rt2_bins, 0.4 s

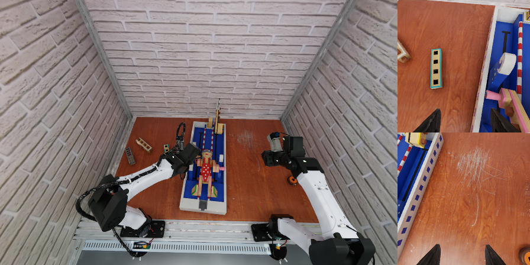R 296 -286 212, 63 11 -77, 17 -99 -1, 47. L 324 144 155, 72 14 -68, 18 -98 -2, 57. Camera -118 50 890, 63 1 -78, 2 -100 1

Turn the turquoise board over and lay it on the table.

0 128 128 128 128 128 128 121 135 177 72 135 111 145 98
